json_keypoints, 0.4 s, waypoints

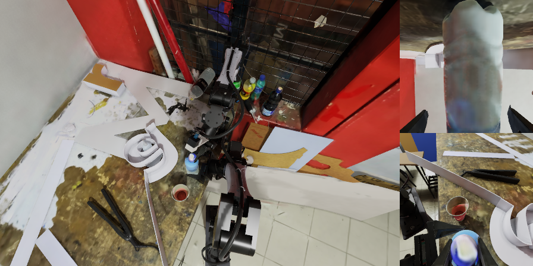R 113 -6 201, 49 71 -51, 83 -56 1, 28. L 117 -9 108, 90 -19 -39, 21 98 0, 92. Camera 78 230 895, 1 -44 -90, -100 -3 0
{"right": {"points": [54.4, -90.8, 262.0, 93.3, 7.6, 200.5, 133.0, -19.5, 201.1]}, "left": {"points": [9.2, 13.9, 154.5, 129.2, 45.4, 108.2, 105.7, -63.9, 108.0]}}

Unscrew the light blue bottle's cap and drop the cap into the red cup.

{"right": {"points": [53.2, -92.4, 263.2, 97.9, 3.1, 202.8, 128.5, -18.7, 202.8]}, "left": {"points": [12.0, 17.1, 153.1, 132.3, 49.4, 108.2, 109.4, -60.0, 107.1]}}
